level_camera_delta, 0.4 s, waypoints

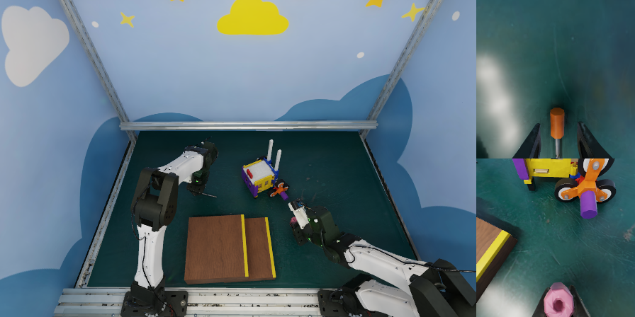R 194 842 375, -35 71 62, 87 -1 50, 20. L -182 862 534, -25 96 9, 22 -4 97, 35. Camera 892, -1 78 63, 100 1 0

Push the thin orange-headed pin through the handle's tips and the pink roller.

R500500500501501500480 L496514499496501501501
